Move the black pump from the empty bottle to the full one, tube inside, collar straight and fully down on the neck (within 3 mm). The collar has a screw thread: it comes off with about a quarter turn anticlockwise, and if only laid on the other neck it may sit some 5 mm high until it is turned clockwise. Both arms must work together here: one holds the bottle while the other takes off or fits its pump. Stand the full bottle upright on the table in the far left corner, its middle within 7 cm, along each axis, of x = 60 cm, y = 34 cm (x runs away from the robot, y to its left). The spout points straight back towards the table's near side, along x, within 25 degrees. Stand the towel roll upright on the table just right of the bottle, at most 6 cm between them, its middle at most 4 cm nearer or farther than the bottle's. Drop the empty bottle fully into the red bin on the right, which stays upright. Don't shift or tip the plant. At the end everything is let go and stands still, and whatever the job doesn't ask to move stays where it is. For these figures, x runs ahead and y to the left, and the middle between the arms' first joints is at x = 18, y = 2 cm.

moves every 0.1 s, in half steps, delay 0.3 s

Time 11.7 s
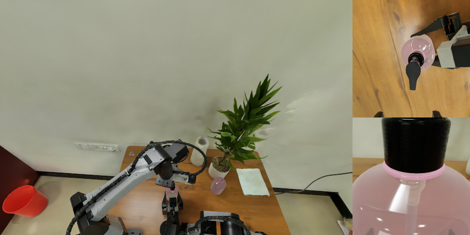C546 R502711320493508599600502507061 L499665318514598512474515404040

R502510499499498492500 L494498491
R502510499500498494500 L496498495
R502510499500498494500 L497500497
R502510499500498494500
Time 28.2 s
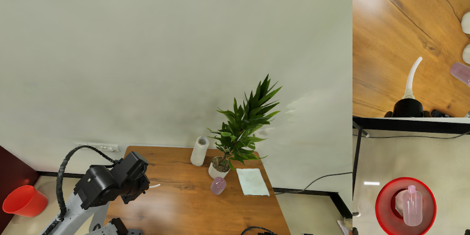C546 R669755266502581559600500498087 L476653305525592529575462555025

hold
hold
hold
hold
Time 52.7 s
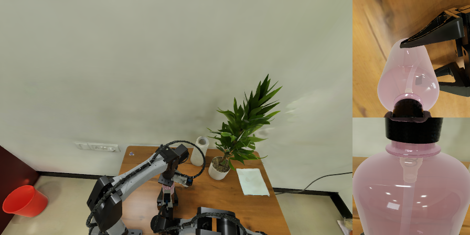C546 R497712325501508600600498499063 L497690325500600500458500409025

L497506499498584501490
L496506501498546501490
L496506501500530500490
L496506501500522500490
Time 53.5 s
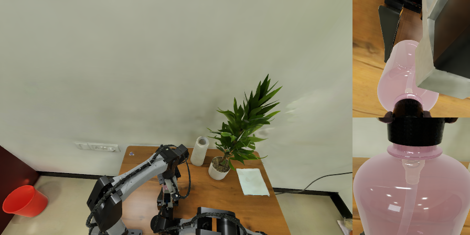C546 R498712325501508600600498499064 L498690325501600499406500466025

L498506501500508500490
L498506501498508501490
L498506501498506501490
L498506501498506501490
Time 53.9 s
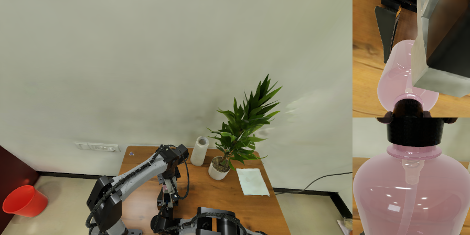C546 R498712325501508600600498499064 L498690325501600499405500470025

R498500501500500500530 L498506501
R498500501500500500530 L498506501
R498500501500500500517 L498506501
L498506501
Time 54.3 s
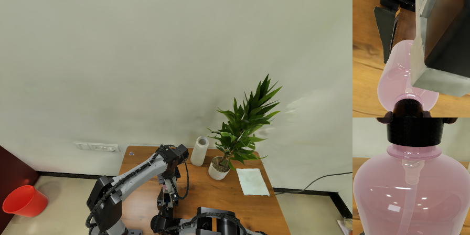C546 R498712325501508600600498499070 L498690325501600499404500471025

L498506501
L498506501
L498506501
L498504501
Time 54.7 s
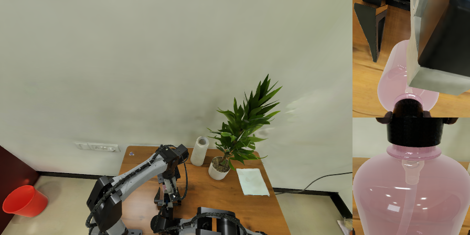C546 R498712325501508600600498499092 L498690325501600499403500474025

R498500479498494501500 L498486501
R498500458498490501500 L498466501
R500500446500486500500 L498436501500494500490
R501502439500486500500 L499408503503492497490
R504502451500488500500 L502392499503490492490
R506498472501494502500 L494404500503478490490
R508494488 L483426500499466492490
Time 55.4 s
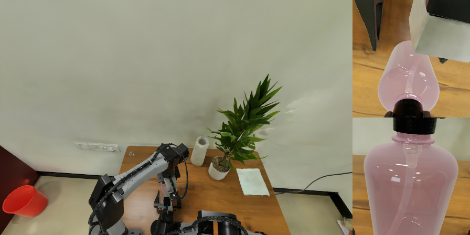C546 R497712319496508600600498504092 L497688326498600499403497475025

R507494497 L472452505497450493490
R507494497 L471462509497438493490
R507496497 L475466514498432490490
R509498496 L481466516502428488490
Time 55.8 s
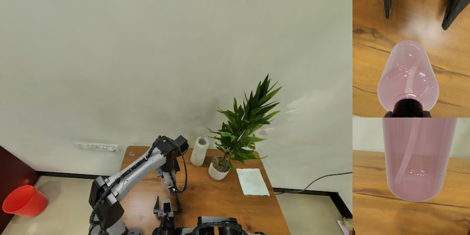C546 R496712315492508599600498508092 L495678329499600501405499470025

R507496497 L483468517502428488490
R506498498 L484468519504426488490
R525494499498502501500 L485468521503426486490
R545490499498504501500 L485468521503426486490
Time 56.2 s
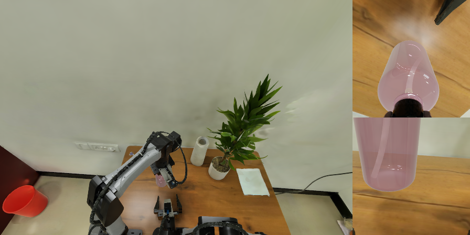C546 R497712315492508599600498508092 L488678332498600499417498445025

R571486500498508501500 L488468520505430485490
R581486502498510501500 L496468517505436485490
R590488505497512499500 L500468515505442485490
R592488510497516497500 L500468517505442485490
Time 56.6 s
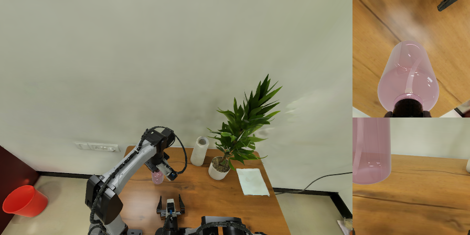C546 R501710314493509599600499507092 L483678336498600499433498426025

R594486514497518497500 L501468519505444485490
R598486519496520495500 L501468519507444484490
R598484534497524493500 L499468520507444484490
R593478545496528491500 L499468520507442484490
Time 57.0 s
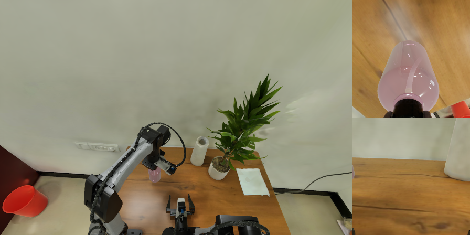C546 R514705314497510599600503502092 L479678339498600499452498412025

R582474549497528488500 L502468521507444484490
R557466557497530488500 L503468523507444484490
R530456565496530491500 L503468523509444484490
R516452571497530493500 L503468523509444484490
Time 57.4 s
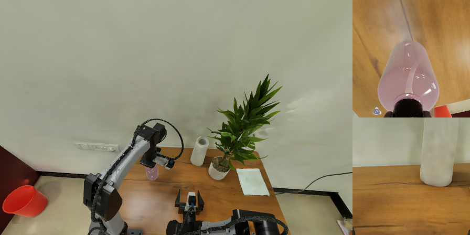C546 R527700320510513599599503490092 L475678341498600499470499405025

R516456573494530490500 L503466523509444484490
R523468573491530484500 L504466526509444484490
R521476574488530481500 L502468527510444483490
R526482571486530480500 L501468525510444483490
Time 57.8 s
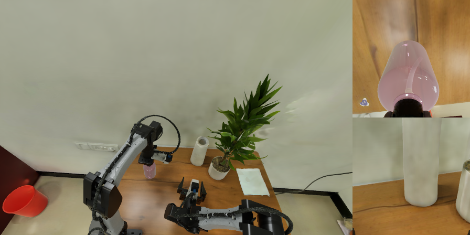C546 R529690331524514596596508474092 L471678343498600500489499401025

R528484571484530481500 L501468525510444483490
R531482567483530483500 L502468527510444483490
R525488561481528484500 L500468532511438485490
R519492553480526482500 L496466538513434484490
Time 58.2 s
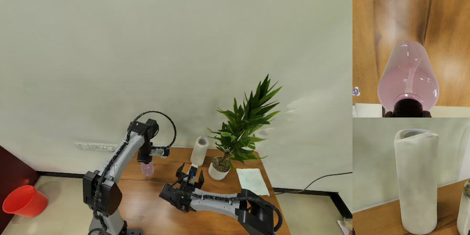C546 R529681344539515591591509459092 L468678346498600500508500400025

R517508527482518481500 L492466540513428484490
R522520506481512480500 L488466541513426484490
R526528494483506479500 L488466541513426484490
R519526494484504483500 L491466542513426484490
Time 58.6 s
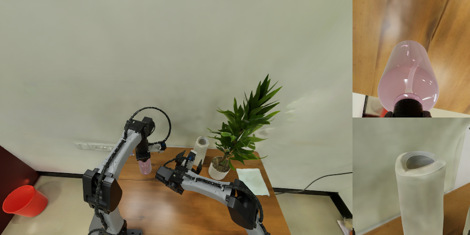C546 R529675354549517585585510449092 L464678349498600500527501404025

R513526499488504486500 L491466542514426486490
R511526500488504487500 L488466541514424486490
R509522501489502489500 L488466541514424486490
R509514501493502492500 L486466540514424486490
